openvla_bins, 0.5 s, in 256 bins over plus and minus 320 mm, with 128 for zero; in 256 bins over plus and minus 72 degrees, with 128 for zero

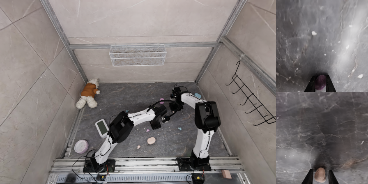R 308 158 971, 0 56 83, 99 -8 6, 25. L 134 270 888, 14 61 78, 25 74 -62, 16. Camera 875, -1 -63 -77

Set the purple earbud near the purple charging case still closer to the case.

155 108 128 137 116 114 79 126 105 116 130 124 118 2
